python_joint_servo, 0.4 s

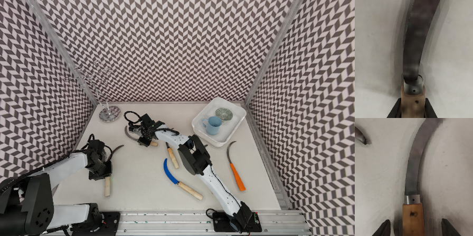R joints 45 151 130 -36 -15 -25, 411 170 19, 16 55 -82, 96 -28 0, 52. L joints 5 81 36 -44 0 -14, 199 323 19, 1 1 -100, 31 -95 -1, 23. Camera -42 -58 798, 63 1 -78, 0 -100 -1
right.servo_j([0.786, 2.644, 2.273, -0.636, -0.267, -0.429])
right.gripper.move(0.052)
left.servo_j([0.079, 1.420, 0.632, -0.766, -0.007, -0.244])
left.gripper.move(0.023)

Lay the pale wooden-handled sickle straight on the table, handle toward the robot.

right.servo_j([0.786, 2.646, 2.278, -0.647, -0.263, -0.431])
right.gripper.move(0.012)
left.servo_j([0.079, 1.420, 0.633, -0.763, -0.006, -0.244])
left.gripper.move(0.046)
